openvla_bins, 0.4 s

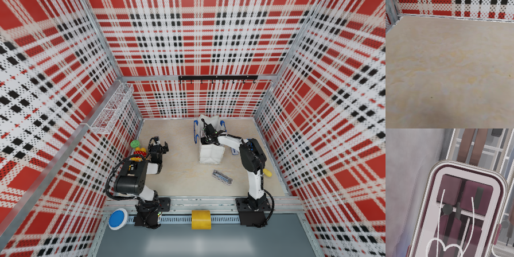R 101 116 986, -25 29 93, 96 -7 28, 64. L -259 117 932, -19 -50 84, 98 -13 15, 91. Camera 895, -1 -64 -77

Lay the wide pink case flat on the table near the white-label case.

135 131 127 129 155 133 180 128 128 128 128 128 128 255
